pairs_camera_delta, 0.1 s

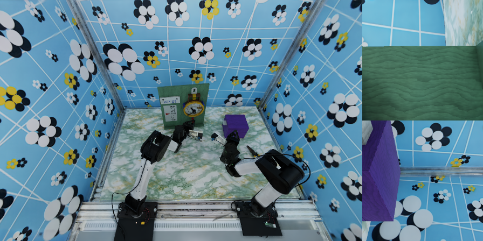R 316 78 866, 46 -68 56, -1 -64 -77, 28. L 86 15 1037, 57 -59 57, -1 69 72, 29. Camera 893, -2 -64 -77

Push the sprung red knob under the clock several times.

R: position x=+0 y=+0 z=+0 grip=+1 | L: position x=-1 y=+22 z=+21 rotation rx=-2.8 ry=-1.3 rz=+1.1 grip=-1
